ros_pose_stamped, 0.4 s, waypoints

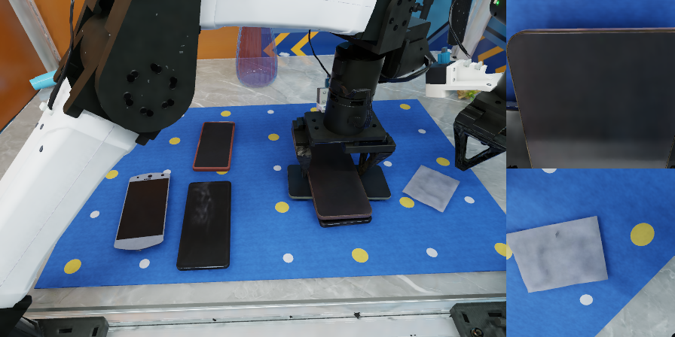R 224 -306 93, 5 4 -100, 59 -81 0, 93. L 240 -103 45, 0 1 -100, 1 -100 -1, 90. Camera -108 26 392, 72 0 -70, -3 -100 -3
right_pose: {position: {x: 0.2239, y: -0.3060, z: 0.0933}, orientation: {x: -0.950, y: -0.311, z: -0.028, w: 0.011}}
right_gripper: {position: 0.0935}
left_pose: {position: {x: 0.2404, y: -0.1031, z: 0.0452}, orientation: {x: -1.000, y: -0.006, z: 0.001, w: 0.005}}
left_gripper: {position: 0.0901}

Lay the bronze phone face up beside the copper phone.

right_pose: {position: {x: 0.2239, y: -0.3060, z: 0.0933}, orientation: {x: -0.949, y: -0.312, z: -0.028, w: 0.012}}
right_gripper: {position: 0.0936}
left_pose: {position: {x: 0.2402, y: -0.1055, z: 0.0383}, orientation: {x: -1.000, y: -0.005, z: 0.003, w: 0.002}}
left_gripper: {position: 0.0904}
